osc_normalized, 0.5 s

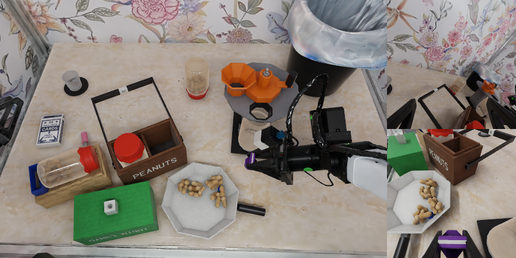R 274 -123 101, 14 86 -49, 98 -18 -4, 28. L 323 392 261, 86 -51 7, -46 -70 55, 92. Camera 3 -1 710, 51 3 -86, 3 -100 -2

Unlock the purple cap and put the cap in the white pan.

[-0.019, 0.002, -0.245, -0.004, -0.003, -0.010, 0.52, 0.000, 0.000, 0.000, 0.000, 0.000, 0.000, -0.92]
